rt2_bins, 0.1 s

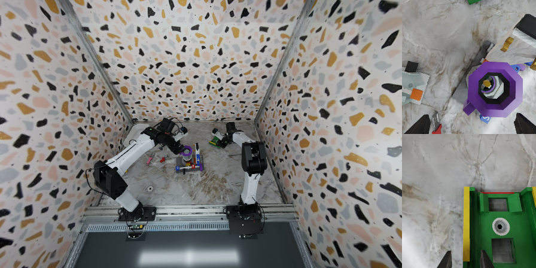R 453 -198 68, 33 42 -85, 78 -62 0, 29. L 336 75 211, 31 -39 -87, -78 -62 0, 86. Camera -138 -48 898, 64 -2 -77, -1 -100 1

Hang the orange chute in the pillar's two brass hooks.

0 128 128 128 128 128 128 173 136 135 126 127 128 132 38
